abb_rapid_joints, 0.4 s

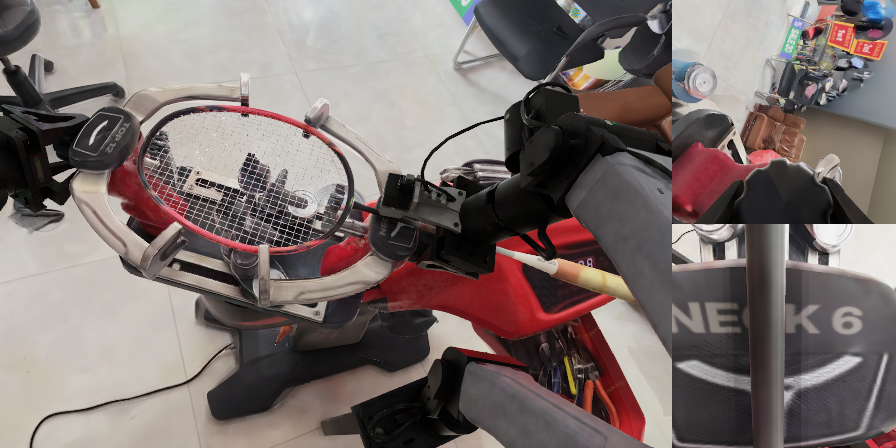R joints -28 65 46 -64 -15 -84, 190 -274 1028, 23 19 -96, 83 -55 9, 58. L joints 2 111 54 23 52 -72, 451 116 1022, 54 -76 -36, 33 -20 92, 58. Camera 47 -6 1479, 39 -30 -87, -34 -92 17
T_ROB_R: MoveAbsJ [-28.1,64.7,46.0,-63.8,-15.2,-84.3], vmax, fine, tool0;
T_ROB_R: g_MoveTo 57.8;
T_ROB_L: MoveAbsJ [2.1,110.7,54.3,23.4,51.6,-71.8], vmax, fine, tool0;
T_ROB_L: g_MoveTo 57.7;

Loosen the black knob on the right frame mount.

T_ROB_R: MoveAbsJ [-25.4,45.8,34.3,-51.8,-11.1,-81.2], vmax, fine, tool0;
T_ROB_R: g_MoveTo 47.8;
T_ROB_L: g_MoveTo 50.1;
